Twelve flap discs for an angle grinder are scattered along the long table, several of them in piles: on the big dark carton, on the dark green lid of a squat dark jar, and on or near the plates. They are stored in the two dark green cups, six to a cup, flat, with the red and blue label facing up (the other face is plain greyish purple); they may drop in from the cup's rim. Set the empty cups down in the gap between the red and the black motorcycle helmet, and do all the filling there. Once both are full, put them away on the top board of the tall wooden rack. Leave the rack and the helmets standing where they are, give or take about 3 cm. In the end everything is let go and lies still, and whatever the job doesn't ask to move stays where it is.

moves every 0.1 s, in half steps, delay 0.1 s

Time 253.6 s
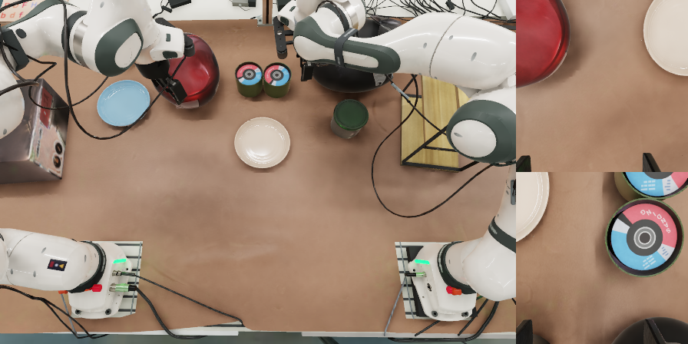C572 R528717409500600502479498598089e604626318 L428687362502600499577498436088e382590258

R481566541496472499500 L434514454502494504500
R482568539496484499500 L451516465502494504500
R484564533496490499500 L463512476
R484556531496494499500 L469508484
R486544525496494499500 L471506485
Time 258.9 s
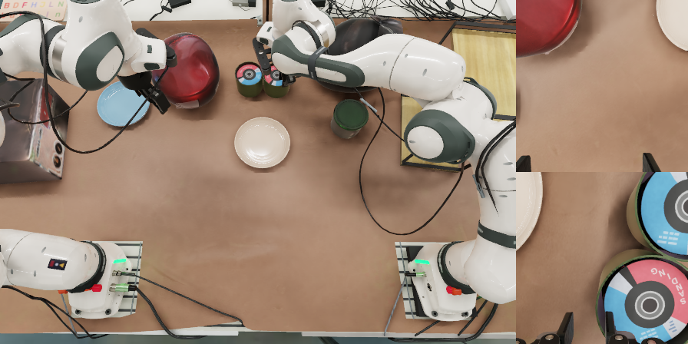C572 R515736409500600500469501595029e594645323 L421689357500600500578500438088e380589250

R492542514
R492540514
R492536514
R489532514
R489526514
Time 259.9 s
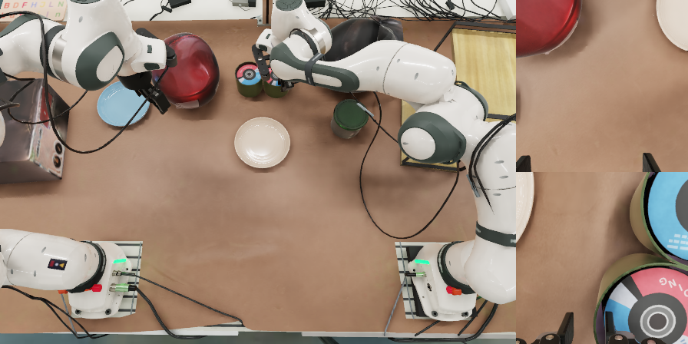C572 R515742409501600499469501595029e593649324 L421689357500600500578500438088e380589250

R493514509
R493514509
R491512511503502500471
R493508509502502501471
R494504508502502501472
R498504503502500501487
hold
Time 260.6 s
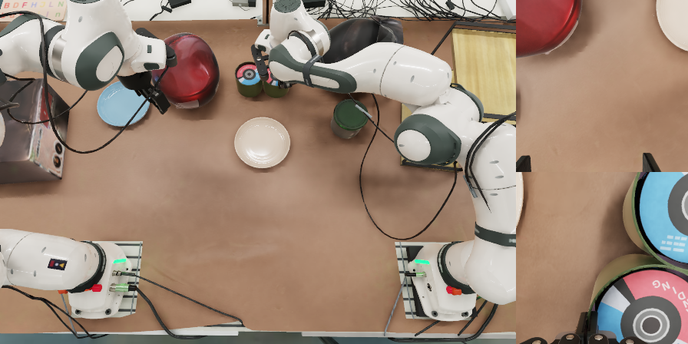C572 R514743411501600500470500595005e593651324 L421689357500600500578500438088e380589250

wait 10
R500496500
R500490500
R500472500
R501454498
R505414496500508500496
R509376492500514500496
R526340477498526499496
R526356472498520499496
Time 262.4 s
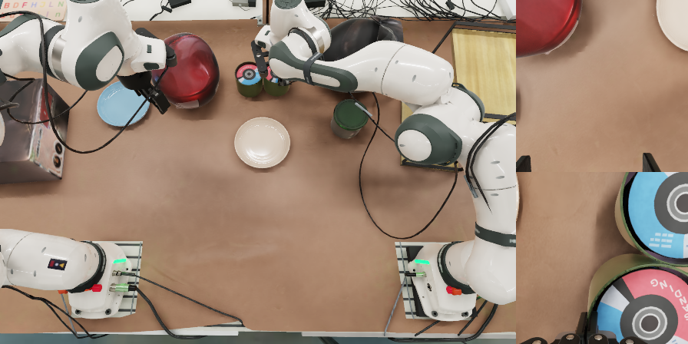C572 R514734412500600503477497597004e594646323 L421689357500600500578500438088e380589250

R540344458497526498496
R554340443496530499496
R553374445493524499496
R564364441494528498496
R573356435494532498496
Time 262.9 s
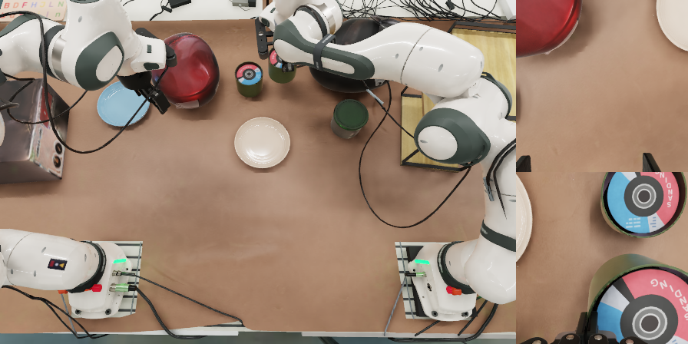C572 R517716410500600504491496599004e597634319 L421689357500600500578500438088e380589250

R561382441494526498496
R566368437494528498496
R584366428494532498496
R572392437494526501496
R586386428496528499496
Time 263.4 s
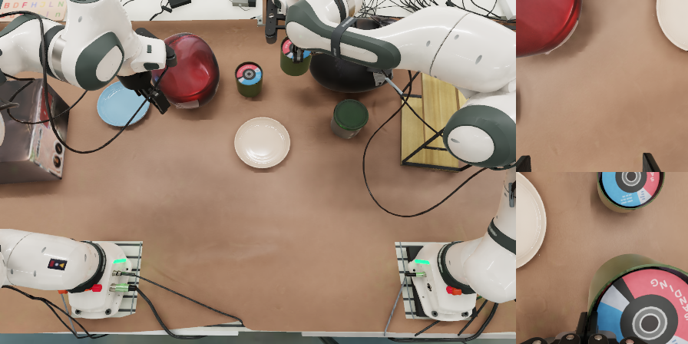C572 R525699405502600504509496600004e603621313 L421689357500600500578500438088e380589250

R607388418496532499496
R590410426496526499496
R605404417496528499496
R617400414496532499496
R594416424497526500496
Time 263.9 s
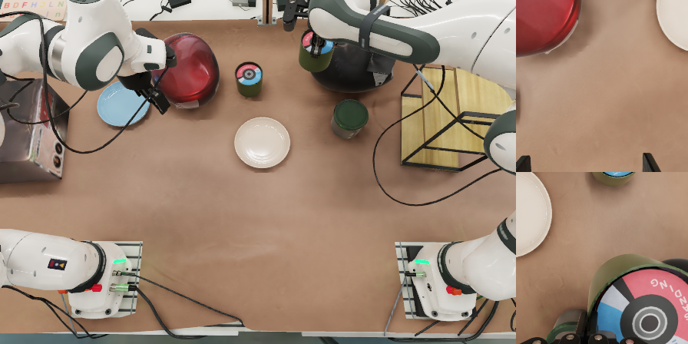C572 R538687398503600504525496597004e612608303 L421689357500600500578500438088e380589250

R607408421497530500496
R615402420497534500496
R594420428497526500496
R605412427499528502496
R613404426499532502496
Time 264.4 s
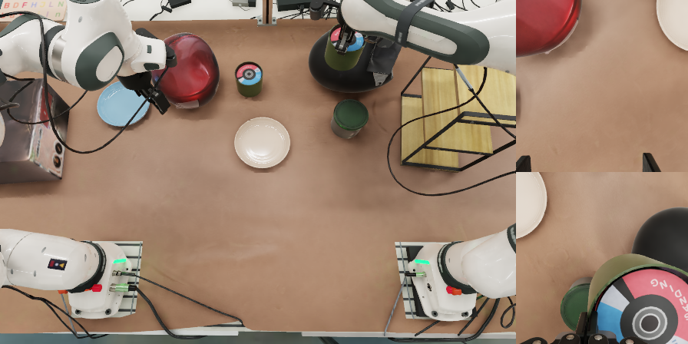C572 R556674392504600504543494590004e620598291 L421689357500600500578500438088e380589250

R627394424499538502496
R603412433499530502496
R606408435498530503496
R609408435499534504496
R622402438499538504496
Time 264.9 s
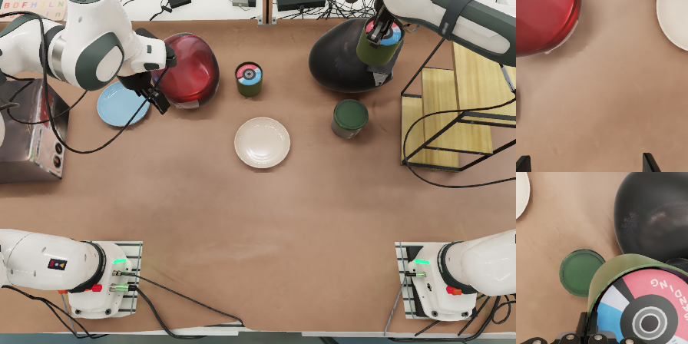C572 R575661388506600504560493580004e627593280 L421689357500600500578500438088e380589250

R633394439499540504496
R598414442499530504496
R586422445499526504496
R578428449499526504496
R582436452499528504496
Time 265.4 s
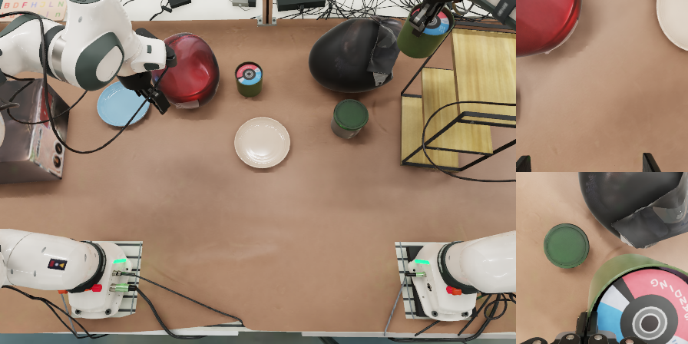C572 R593649385508600504574492567004e631591272 L421689357500600500578500438088e380589250

R590438459499528504496
R595446462499528504496
R597452464499526504496
R595460465499526504496
R594464467499526504496
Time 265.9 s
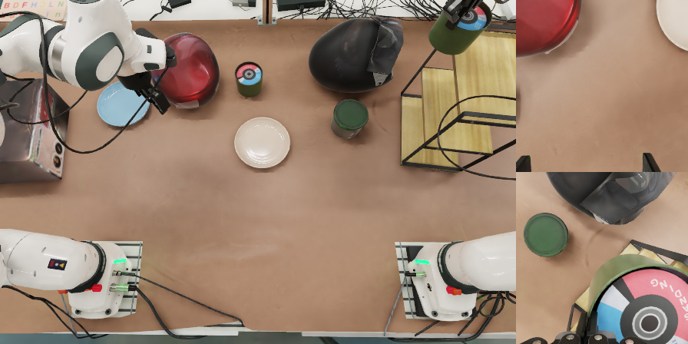C572 R611644386508600503584492553004e634591270 L421689357500600500578500438088e380589250

R593470468500526503496
R587474469500526503496
R561476467500520503496
R553480465500516503496
R544484466500514503496
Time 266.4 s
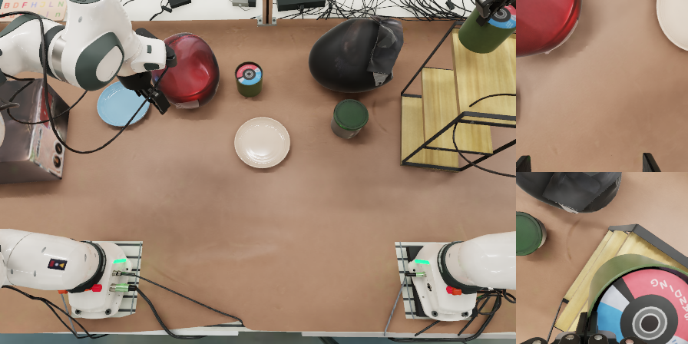C572 R625644388508600502590492542004e636591269 L421689357500600500578500438088e380589250

R541486466502514501496
R539486469502512501496
R529484469503510502496
R524486473503506502496
R518488473
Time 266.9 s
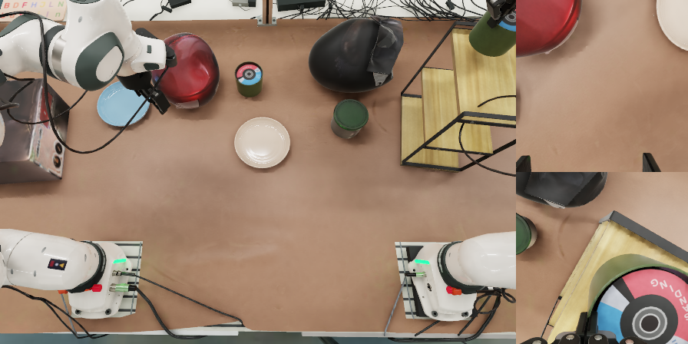C572 R631646387508600500593493537004e636591270 L421689357500600500578500438088e380589250

R518490473
R517490475
R518490473
R517488475
R514484473
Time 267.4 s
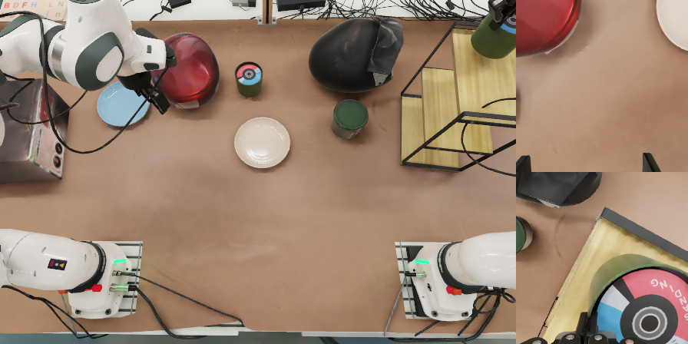C572 R633648388508600500593493535004e637590269 L421689357500600500578500438088e380589250

R511480473
R506476472
R506476472
R506476472
R506476472
R505476474
R503480477
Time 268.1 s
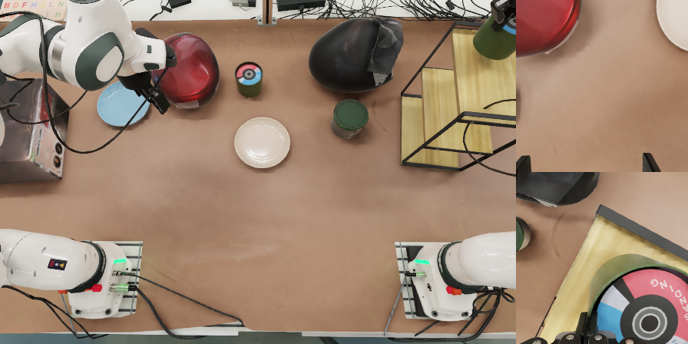C572 R635647386507600501593493535004e637590268 L421689357500600500578500438088e380589250

R498488483
R495496491
R493504499
R494506505
R497506508
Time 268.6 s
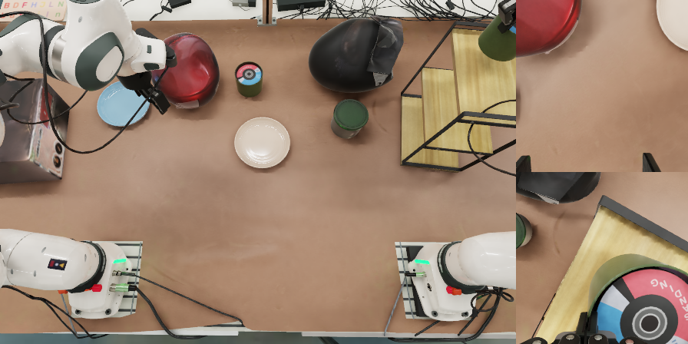C572 R635645383507600502593492536004e637590264 L421689357500600500578500438088e380589250

R498502509
R498500509
R497500510
R497500510
R500500510
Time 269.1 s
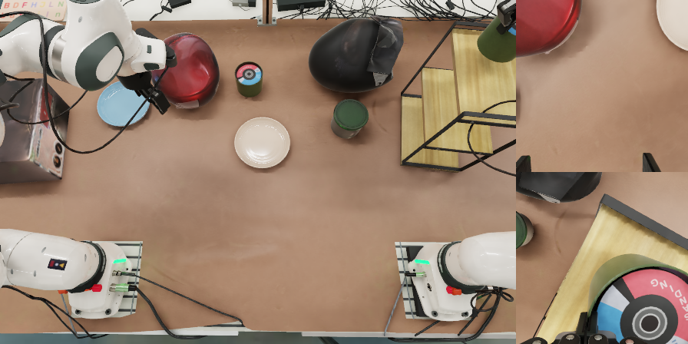C572 R634646383507600502593493536004e637590264 L421689357500600500578500438088e380589250

R500500510
R500498510
R499498507
R499496504
hold
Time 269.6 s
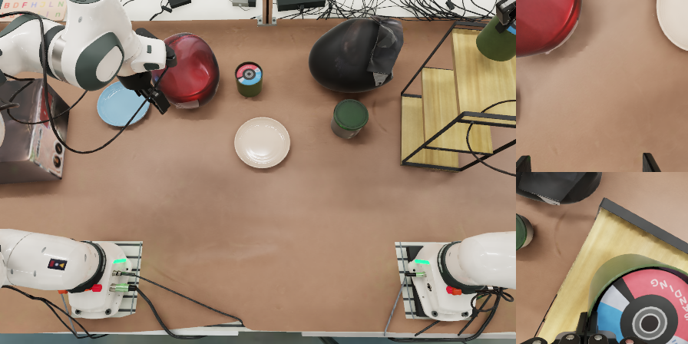C572 R634646385507600502593493536004e637590265 L421689357500600500578500438088e380589250

hold
R501500496
R501500496
R501500496
R503526492
R506550489
R506562489
R503564492
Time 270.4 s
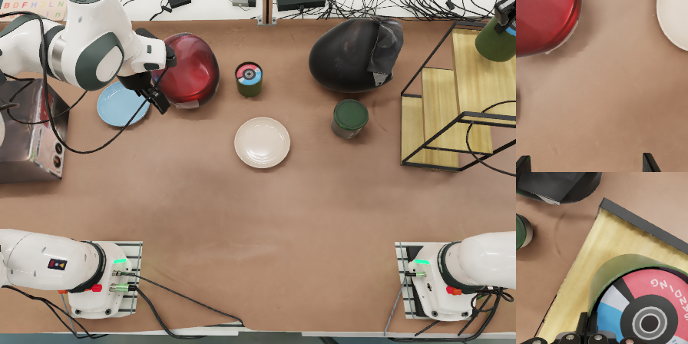C572 R635651385507600501593493536004e637590265 L421689357500600500578500438088e380589249

R503550492
R502534494
R502520494
R502514494
R503510492
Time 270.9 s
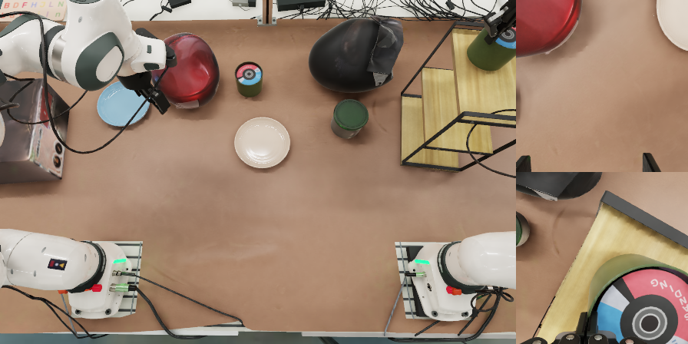C572 R635656385507600500593494536004e637590265 L421689357500600500578500438088e380589249

R503510492
R503508492
R502508491
R502508491
R502506491
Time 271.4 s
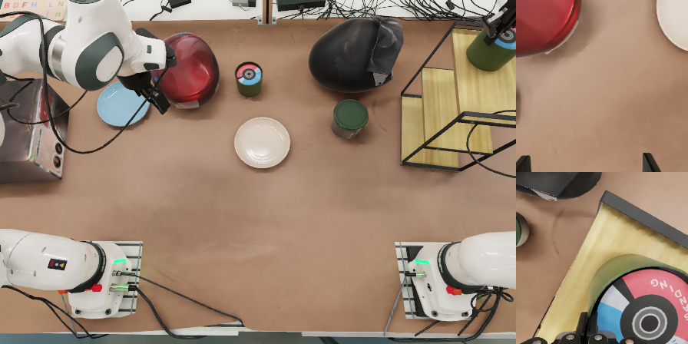C572 R635657385507600501593494536004e637590265 L421689357500600500578500438088e380589249

R502504491
R503504490
R503502490501502498516
R502502491501502498516
R502502491498502499516
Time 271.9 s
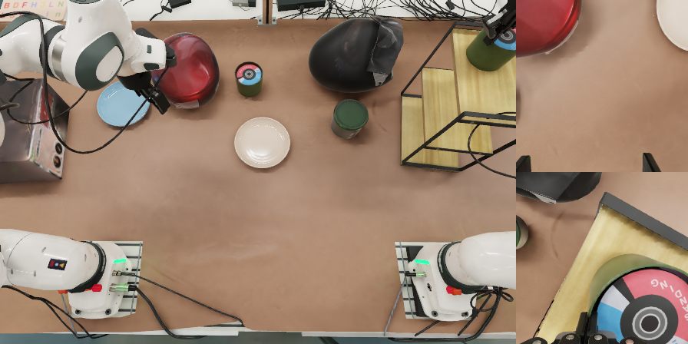C572 R635656384506600503593493536018e637590263 L421689357500600500578500438088e380589249

R499504494498500499505
R500500497
R500492500
R499472502
R496454502
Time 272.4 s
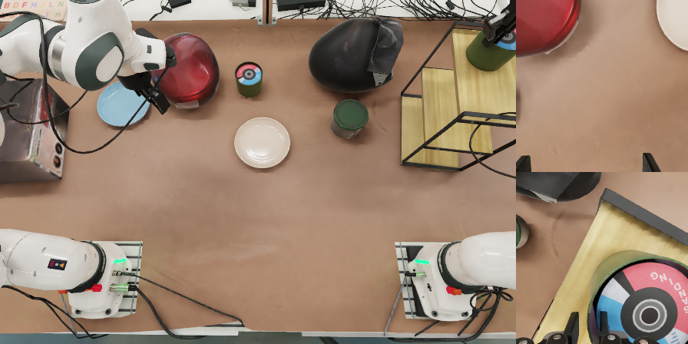C572 R635655384506600503593493536020e637590262 L421689357500600500578500438088e380589249

R475444506500500500500
R454440510502500501500
R427464516500500503540
R410488519500500503540
R400512521499502504540
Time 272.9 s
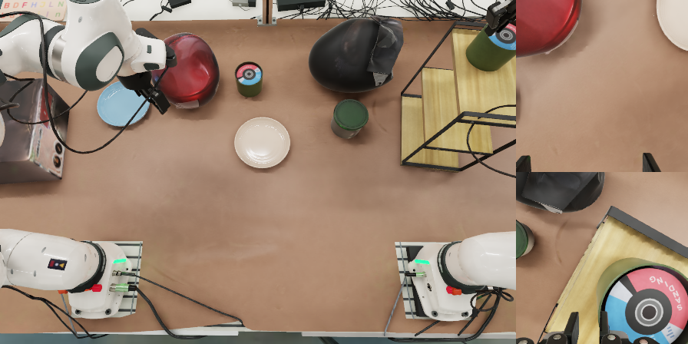C572 R628647385506600507593492536033e637590262 L421689357500600500578500438088e380589249

R399526526501502506540
R403540534501502506540
R405552538501502506529
R407560539501502506517
R407562539499502507500
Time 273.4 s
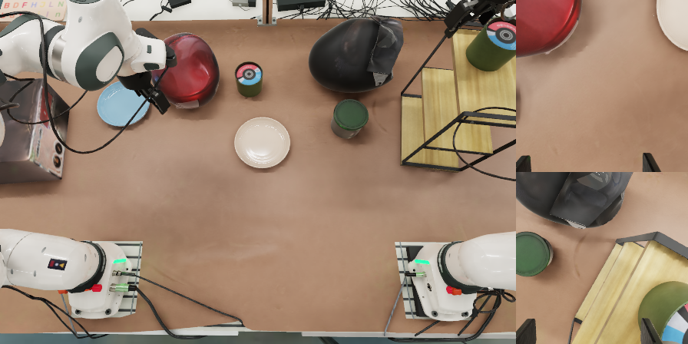C572 R611653388505599511593492537088e635590264 L421689357500600500578500438088e380589249

R408564537501502508500
R409562536502500507500
R407562535502500507500
R407562532501502506500
R407562532501502506500
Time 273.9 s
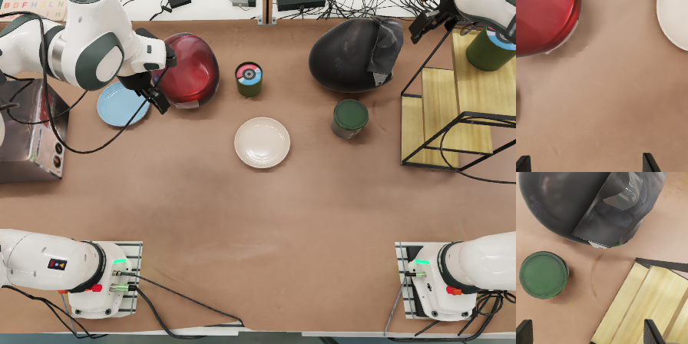C572 R596662392502599514593493537089e633590268 L421689357500600500578500438088e380589249

R406564533501502506500
R407564535501502506500
R407564535501502506500
R409564536501500506500
R410564534502500504500
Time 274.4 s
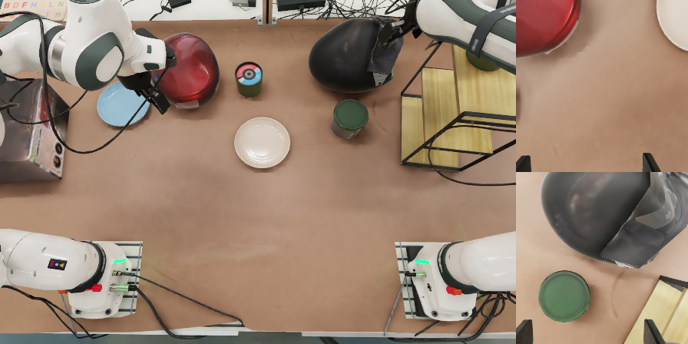C572 R583671395499599517593495537089e630591273 L421689357500600500578500438088e380589249

R410566534502500504500
R410566534503502502500
R412566535503502502500
R413566537504502501500
R412566538
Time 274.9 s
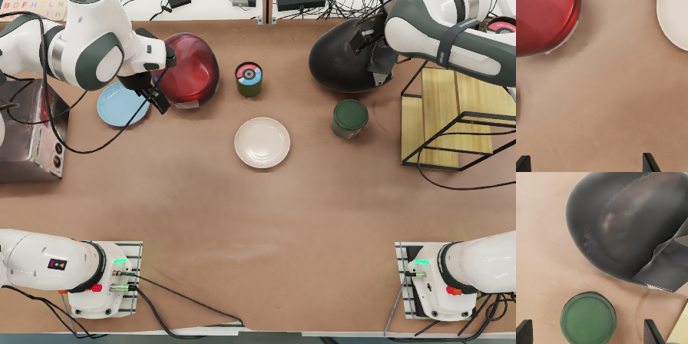C572 R568681398495598520593497537089e627593280 L421689357500600500578500438088e380589249

R411566540504500501500
R408564540
R407564542503500502500
R406564543503500502500
R404566545
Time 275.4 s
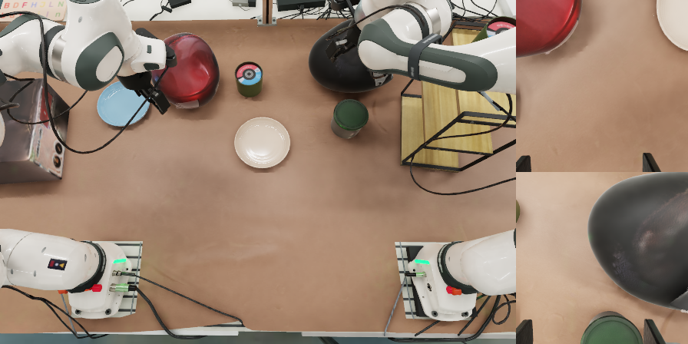C572 R554690400493597524592497538089e623597288 L421689357500600500578500438088e380589249

R404566545503502502500
R403568544503502502500
R403568544503502502500
R403570544504500501500
R403570544504500501500
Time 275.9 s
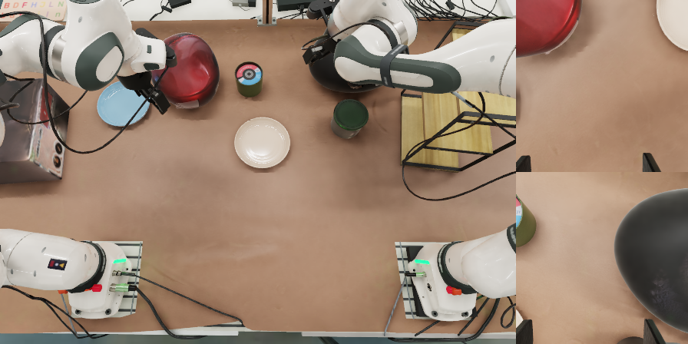C572 R540699404491596527592498538089e617602296 L421689357500600500578500438088e380589249

R403570544505502504500
R404572542
R406572543506502502500
R407572545
R404574545506502502500
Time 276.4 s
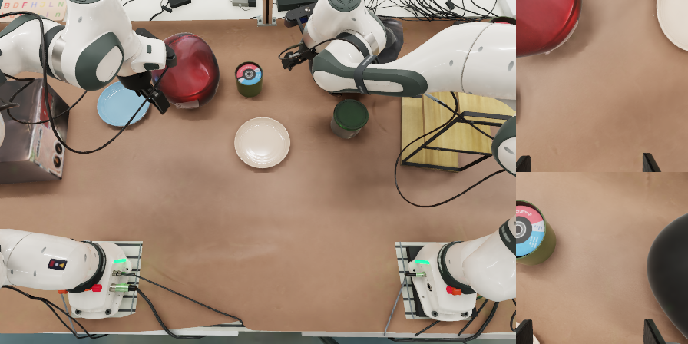C572 R525709407488595530592499539089e610610304 L421689357500600500578500438088e380589249

R404576545
R406576546506502502500
R407578545506502502500
R410576544506502502500
R431564537
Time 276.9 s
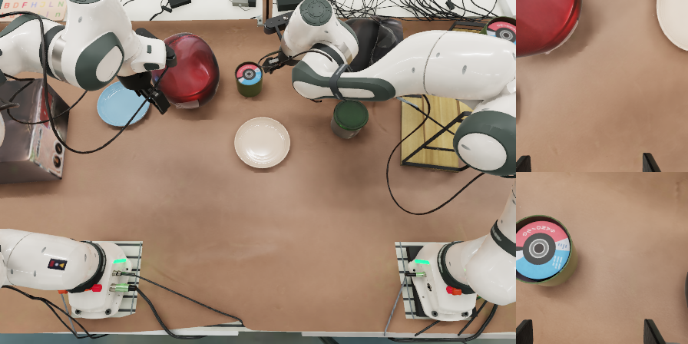C572 R510718411486593532592500540089e602619310 L421689357500600500578500438088e380589249

R439560536506502499500
R449556534
R452554529
R456554527504502501500
R464548523
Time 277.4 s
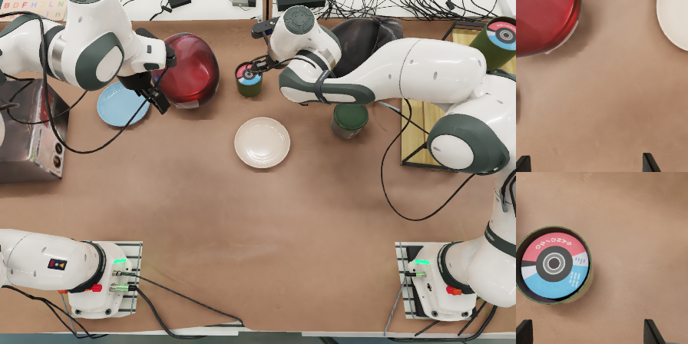C572 R502723414485593534592501540089e596627314 L421689357500600500578500438088e380589249

R471548521
R477546520
R478546518
R477546517
R477548517
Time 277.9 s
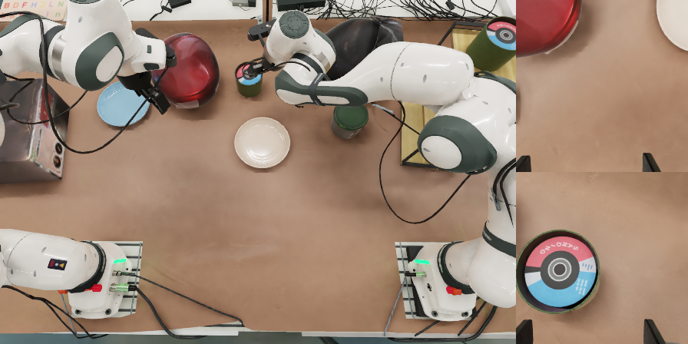C572 R500727415484592534592501540089e594631315 L421689357500600500578500438088e380589249

R478546516
R481542515
R485536513
R487532513
R489530514
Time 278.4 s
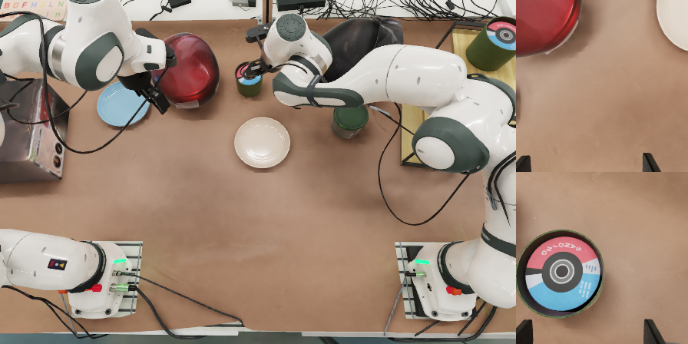C572 R498729415484592535592501540089e593634316 L421689357500600500578500438088e380589249

R490530513
R489528511
R490520510
R494508508
R499498504
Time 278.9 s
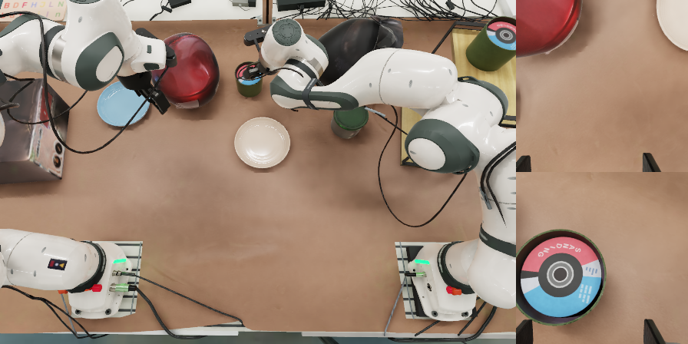C572 R496733417484592536592500539089e591637317 L421689357500600500578500438088e380589249

R503494502
R507492498
R506496495
R506498492
R506498492
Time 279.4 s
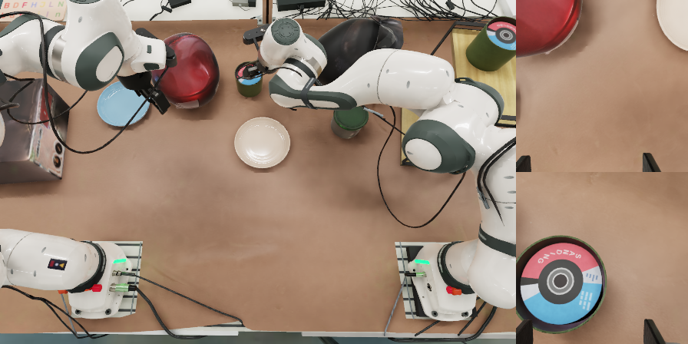C572 R496733418485592536592500539089e591638317 L421689357500600500578500438088e380589249

R505498494
R505496494
R502496494
R502496494
R504496495
R504496495
R504498495
R504500495
R504500495
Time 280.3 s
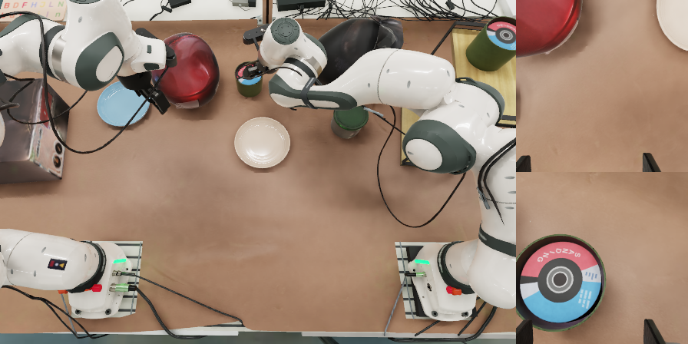C572 R497732417485592536592500539089e591637317 L421689357500600500578500438088e380589249

R502502497
hold
hold
hold
hold
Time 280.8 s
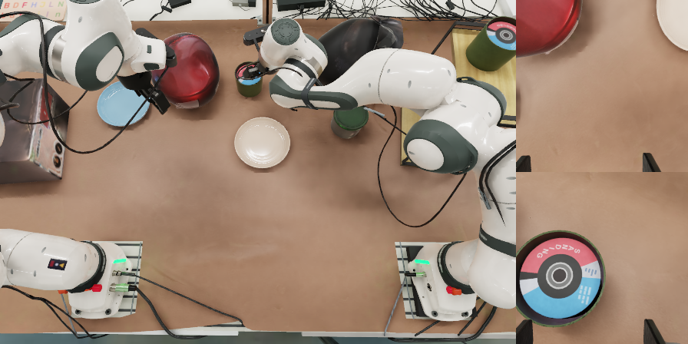C572 R497733416485592535592500539089e591637317 L421689357500600500578500438088e380589249

hold
R500506533500500500460
R501512561500500500460
R499512560500500500460
R484522566500498500460
R469532562500496503473
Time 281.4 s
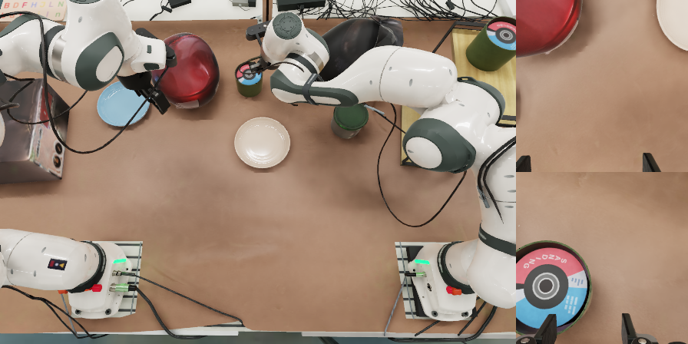C572 R500731422487592536593498537048e591640318 L421689357500600500578500438088e380589249

R461536553499496504481
R460540545499496504494
R464544530498496503500
R470544520498496503500
R471542511498496503500
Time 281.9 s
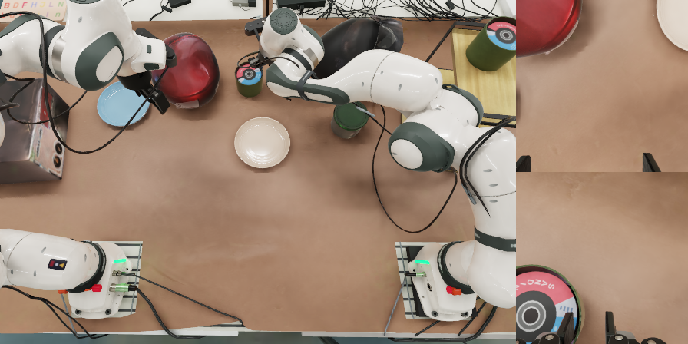C572 R498736429488592537593497537029e589650321 L421689357500600500578500438088e380589249

R475540506498494503500
R478536503498494503500
R480532502498494503500
R479528504499494504500
R479524504499494504500
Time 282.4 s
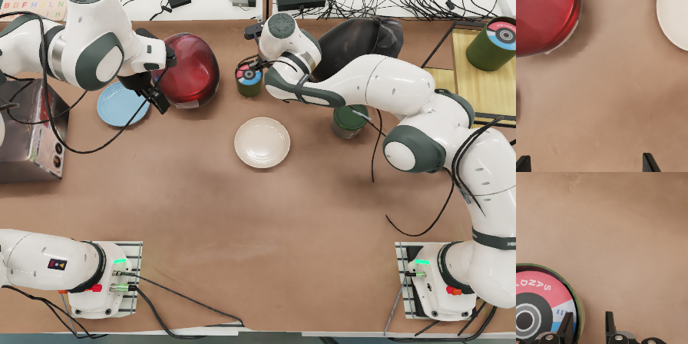C572 R498740429488593536593497537029e588654322 L421689357500600500578500438088e380589249

R479520504499494504500
R479518504499494504500
R479518504501494506500
R479516504501494506500
R479516504501494506500
R479518504499494504500
R479518504499494504471
R481516505501496506471
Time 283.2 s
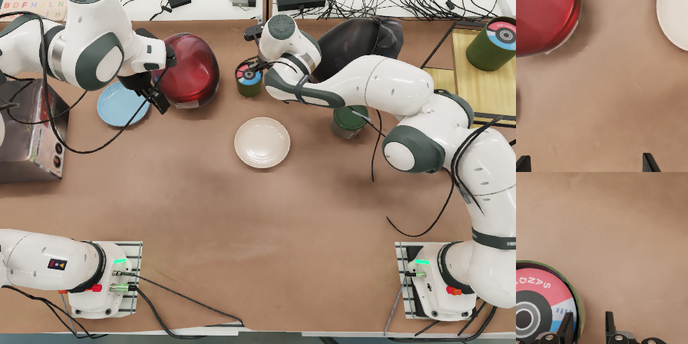C572 R497742428488593535593498538029e588655322 L421689357500600500578500438088e380589249

R482510507502498504471
R491504505502500501487
R499504504
hold
R503504500
